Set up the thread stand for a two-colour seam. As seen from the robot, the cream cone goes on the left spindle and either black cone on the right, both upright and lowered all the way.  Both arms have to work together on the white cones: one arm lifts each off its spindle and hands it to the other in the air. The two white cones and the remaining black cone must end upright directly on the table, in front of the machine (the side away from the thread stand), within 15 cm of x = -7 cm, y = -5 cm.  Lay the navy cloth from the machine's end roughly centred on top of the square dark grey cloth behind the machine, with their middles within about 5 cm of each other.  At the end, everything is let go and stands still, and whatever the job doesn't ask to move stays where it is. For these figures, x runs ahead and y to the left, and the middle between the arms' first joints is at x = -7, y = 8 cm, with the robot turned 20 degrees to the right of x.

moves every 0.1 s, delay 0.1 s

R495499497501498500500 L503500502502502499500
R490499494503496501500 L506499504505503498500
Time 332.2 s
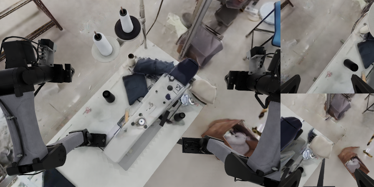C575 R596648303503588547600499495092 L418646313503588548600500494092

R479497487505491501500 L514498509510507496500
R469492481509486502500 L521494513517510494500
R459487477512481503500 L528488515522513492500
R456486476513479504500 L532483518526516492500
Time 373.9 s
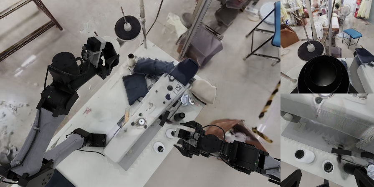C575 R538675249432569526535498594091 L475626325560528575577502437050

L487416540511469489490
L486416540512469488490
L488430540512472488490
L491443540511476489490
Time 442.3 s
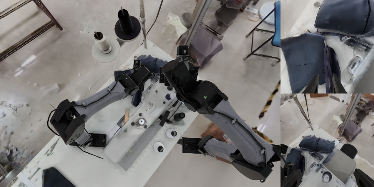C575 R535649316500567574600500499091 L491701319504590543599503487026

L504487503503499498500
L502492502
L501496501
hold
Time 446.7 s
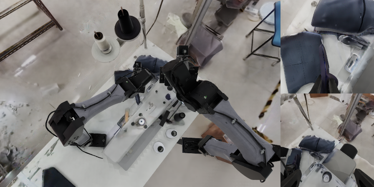C575 R535649316500567574600500499091 L493702317506589545599501486012

hold
hold
hold
hold
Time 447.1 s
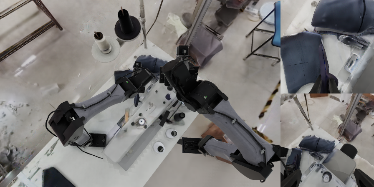C575 R535649316500567574600500499091 L493702317506589545599501486012

hold
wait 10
R491502502499500500500 L492498498
R482504503 L484495495
R470507506497501500489 L471491491
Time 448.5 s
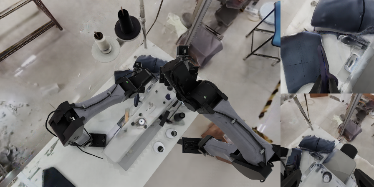C575 R534649316500568574600500499091 L493702317506589545599501485012

R462509506497502500489 L460486486
R462509507497503500494 L457482484
R465511506497504499492 L456484482
R466511505497504499492 L454489478
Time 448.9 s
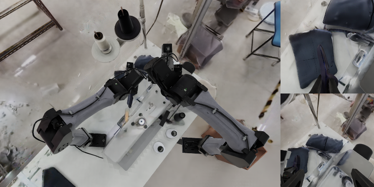C575 R519653319499571570600501501078 L482696315508588547599499486012

R465513505497504499495 L451494475498501503500
R477510503498504498500 L462498478497501503500
R478514502497504498493 L463499477497501503500
R476516502497504498493 L461501475497501503500
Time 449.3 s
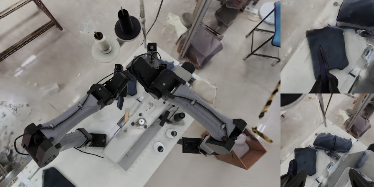C575 R508657321499573568600502499070 L471693311508587548599498486012

R469519503497504498500 L453501470497501503500
R477518501497503497500 L463500475497501503500
R480522500496503496495 L465501474497501503500
R480524500496503497495 L463505472496501503500
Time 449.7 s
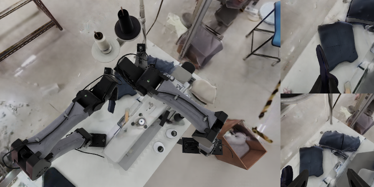C575 R498663323500575566600502498065 L460690306508587549599498486012

R474528500496503498500 L455507467495501503500
R480525498496502497500 L465506472495501502500
R484531496496502497500 L470507473495502502500
R485534495495502497500 L472510473495503503500
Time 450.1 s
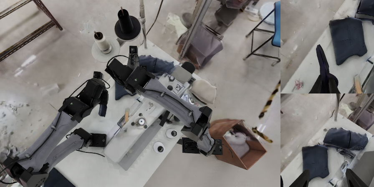C575 R491669324501577564600502497063 L450689301507587549599499488012

R482540495495501498500 L467511470495502503500
R484535496496501498500 L475509474496502502500
R483537495496500500500 L482509478495503502500
R483540495495500501500 L487511480494503502500
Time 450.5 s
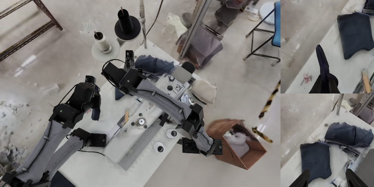C575 R487678323503579561600499496063 L441688296506587550599500488012

R481549495494500500500 L486512481495502501500
R484544495494500500500 L490511482496502501500
R485547494494500499500 L494510485496502501500
R485548494494500500500 L497510488496502501500
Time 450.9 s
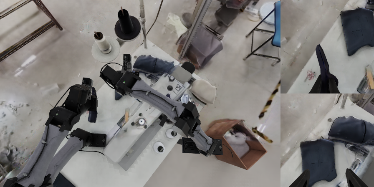C575 R484688323503581558600500495063 L438689294506587549599501487012

R483553495494500500500 L497510489496501500500
R486546494494500500500 L497510490496501500500
R488548494494500500500 L497510490496500500500
R489545494494500500500 L498508492497500500500
